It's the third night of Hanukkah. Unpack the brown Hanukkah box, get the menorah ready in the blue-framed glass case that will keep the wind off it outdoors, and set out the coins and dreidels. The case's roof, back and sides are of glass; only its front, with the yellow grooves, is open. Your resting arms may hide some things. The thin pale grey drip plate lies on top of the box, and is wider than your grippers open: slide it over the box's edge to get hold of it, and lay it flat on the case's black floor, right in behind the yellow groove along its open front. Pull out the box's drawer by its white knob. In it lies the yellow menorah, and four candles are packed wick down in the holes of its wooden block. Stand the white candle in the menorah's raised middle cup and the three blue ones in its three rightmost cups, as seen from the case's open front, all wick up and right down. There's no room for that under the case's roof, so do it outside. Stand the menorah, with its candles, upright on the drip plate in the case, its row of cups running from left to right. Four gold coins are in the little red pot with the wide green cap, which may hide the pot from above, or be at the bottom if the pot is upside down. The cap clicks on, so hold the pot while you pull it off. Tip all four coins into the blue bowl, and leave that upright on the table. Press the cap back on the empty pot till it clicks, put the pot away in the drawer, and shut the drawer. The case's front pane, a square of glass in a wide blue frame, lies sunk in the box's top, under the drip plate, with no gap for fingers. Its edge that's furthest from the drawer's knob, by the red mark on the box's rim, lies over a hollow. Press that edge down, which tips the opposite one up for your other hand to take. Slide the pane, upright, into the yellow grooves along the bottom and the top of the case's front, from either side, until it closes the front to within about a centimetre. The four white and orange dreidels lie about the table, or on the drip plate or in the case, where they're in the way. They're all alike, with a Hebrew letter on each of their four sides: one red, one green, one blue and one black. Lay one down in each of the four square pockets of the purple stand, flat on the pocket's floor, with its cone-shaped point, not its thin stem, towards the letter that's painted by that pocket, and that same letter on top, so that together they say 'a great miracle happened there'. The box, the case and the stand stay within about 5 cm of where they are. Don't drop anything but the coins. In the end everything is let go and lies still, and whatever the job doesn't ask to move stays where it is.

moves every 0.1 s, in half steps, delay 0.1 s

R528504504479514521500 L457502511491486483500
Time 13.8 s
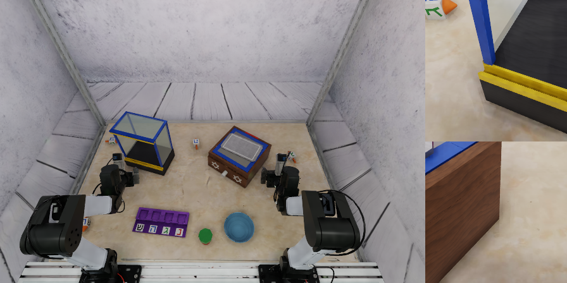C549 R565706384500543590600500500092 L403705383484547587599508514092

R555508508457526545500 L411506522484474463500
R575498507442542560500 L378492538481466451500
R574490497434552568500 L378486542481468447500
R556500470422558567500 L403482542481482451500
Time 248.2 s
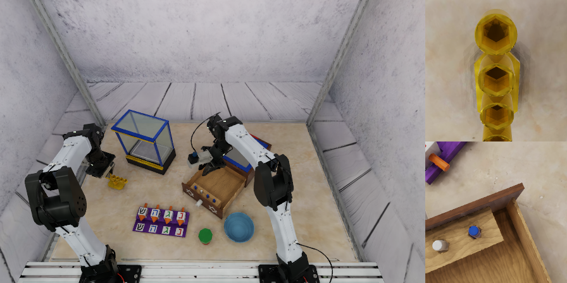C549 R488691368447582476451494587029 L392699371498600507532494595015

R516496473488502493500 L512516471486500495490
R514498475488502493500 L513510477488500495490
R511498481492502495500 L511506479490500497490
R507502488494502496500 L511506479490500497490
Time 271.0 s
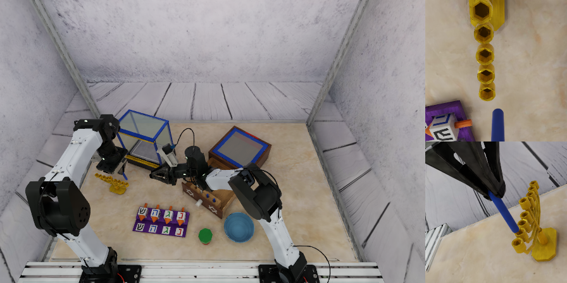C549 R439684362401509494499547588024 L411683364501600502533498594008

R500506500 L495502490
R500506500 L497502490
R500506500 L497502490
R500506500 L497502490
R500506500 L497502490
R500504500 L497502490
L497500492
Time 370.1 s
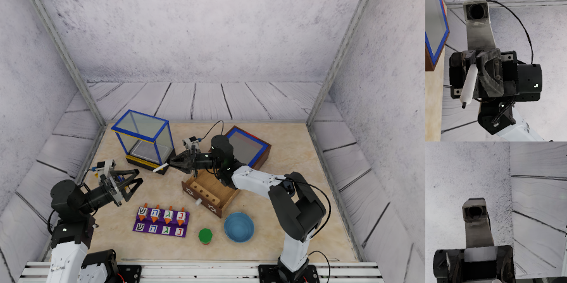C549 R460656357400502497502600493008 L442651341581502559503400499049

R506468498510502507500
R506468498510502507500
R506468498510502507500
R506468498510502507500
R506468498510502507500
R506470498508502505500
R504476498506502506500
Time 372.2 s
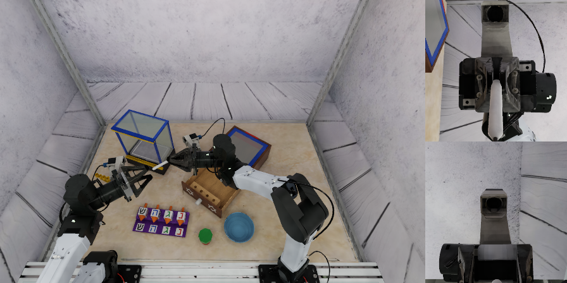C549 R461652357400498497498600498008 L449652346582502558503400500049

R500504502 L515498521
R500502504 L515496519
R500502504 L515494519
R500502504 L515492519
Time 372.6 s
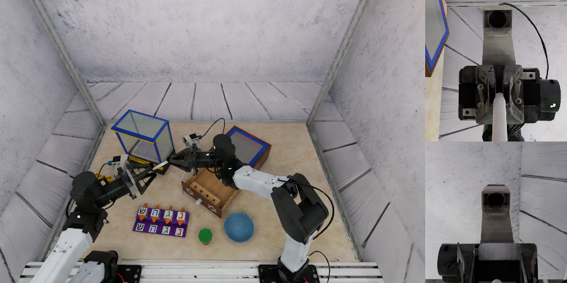C549 R461652357400498497498600498008 L452653348582503558503400501049

R500502504 L509490513504496498500
R500502504 L505486508506496498500
R500502502 L500486504506496498500
L500484500506498498500
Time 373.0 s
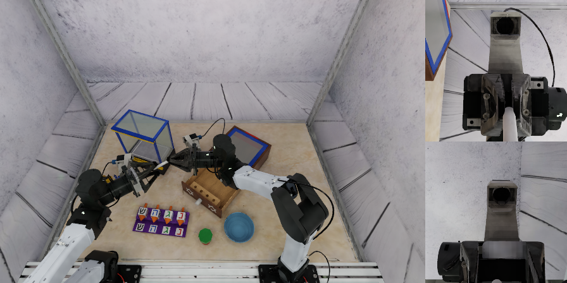C549 R461652357400498497498600497008 L453654351581504559503400502049

L500486500
L502486500
L502486500
L500488500
L502488498
L502488498
L502490498
L502488498
L502488498
L502490498
L502490498
L502490498
L502490498
L502490498
L500490498
L500492498
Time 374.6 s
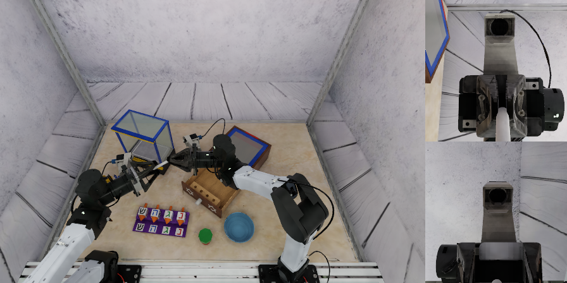C549 R461652357400498497498600497008 L453653351581502559502400501049

L500494500
hold
hold
hold
L500498500502500500460
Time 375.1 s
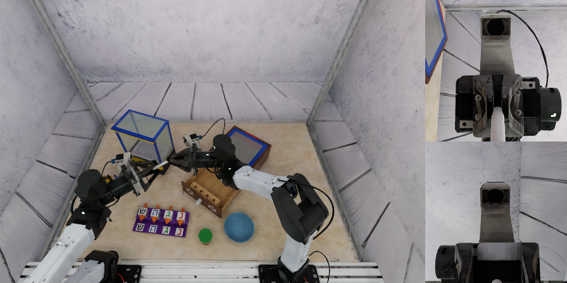C549 R461652357400498497498600497008 L453653351580502559502400500049

L500498500500500500460
L500498500500500500475
hold
hold
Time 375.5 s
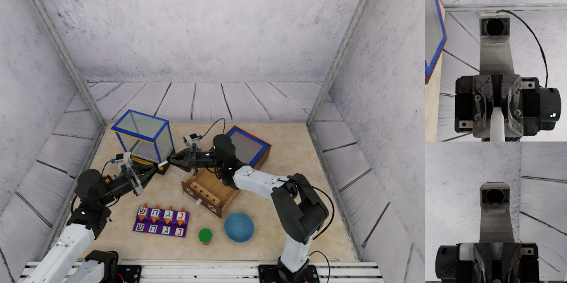C549 R461652357400498498498600497008 L453653351580502559502400500008

hold
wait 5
R500502500500500498516
R500502500500500498516
R500502500500500500511
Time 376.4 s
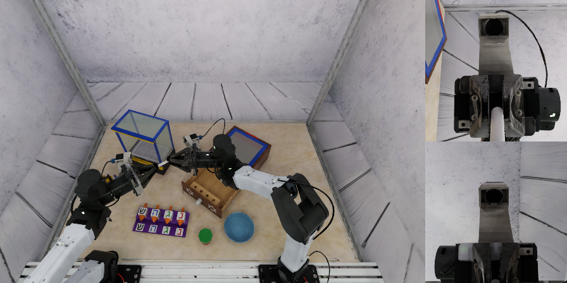C549 R461653357400499498499600496023 L453652351580501559502400500008

L500506500
R500496500 L500506500
R500496500 L500506500
R508490501 L500506500
R516486501 L500506500
R538476502506500502500 L455520515473490520500
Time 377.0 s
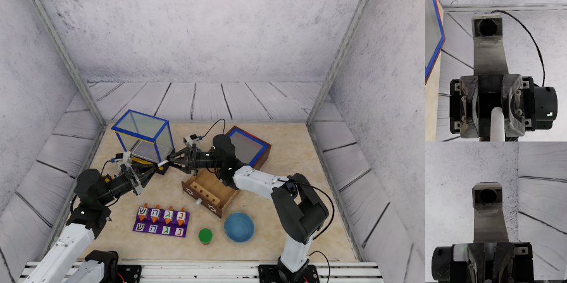C549 R461653357400499498499600496023 L453652351580501559502400500008

R558464500508500499500 L412534530446480540500
R525502508536498500500 L374538540423472555500
R477546512566494498500 L368562529406474562500
R429598515588490494500 L370600510386476562500
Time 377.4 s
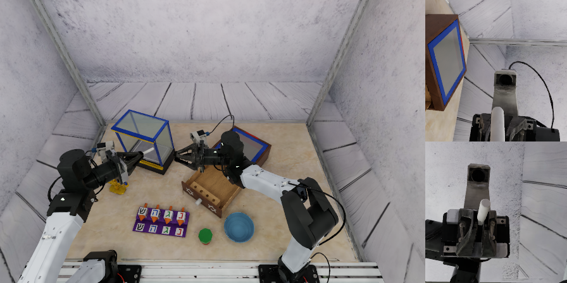C549 R466650358400499500499600508023 L437644360566526570519404518008

R403624518602488491500 L358612499374472564500
R397620523614490495500 L347614490374468568500
R400602527624492500500 L348610476378470568500
R402596530629494504500 L363628459384472562500
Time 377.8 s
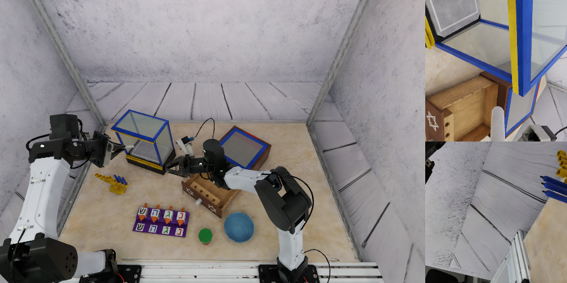C549 R451672358401508492503587549023 L415653372539575554535434566008

R400600533629494504500 L371636452389472557500
R432570527596496504500 L381638452399474553500
R463538520562498504500 L385632459411474550500
R489508517536500506500 L417592457436482534500
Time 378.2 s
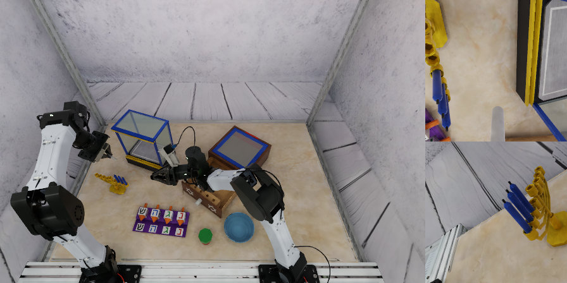C549 R440686360401512492500556583023 L398673373511598518537479590008

R493496516522502507500 L449552455457486521500
R493498514516502505500 L473516456475492512500
R493498514512502505500 L487504461480494505500
R495500512508500505500 L492504464482496501500
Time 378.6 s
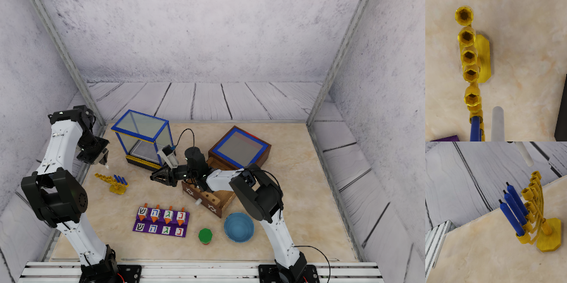C549 R440685361401512493500551586023 L393679372501600507535493594008

R495500510508500505500 L496506466484496501500
R495500510506500504500 L496508466484496499500
R495502510506500504500 L496510466482496499500
R495502510506500504500 L498510466482496499500
